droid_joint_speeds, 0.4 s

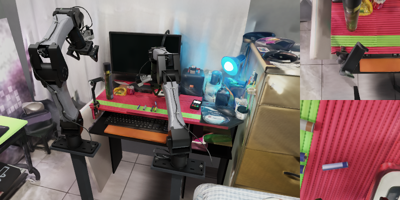R joints 23 139 131 -72 1 -86, 472 -26 91, 16 6 -99, 93 32 17, 57. L joints 11 75 98 -83 6 10, 274 271 327, 50 0 -86, 0 -100 -1, 91. Camera -626 -267 669, 84 21 -50, 24 -97 0

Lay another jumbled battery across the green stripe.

[-0.01, 0.01, 0.02, -0.01, -0.01, 0.02, 0.36, 0.00, 0.00, 0.00, 0.00, 0.00, 0.00, 0.00]
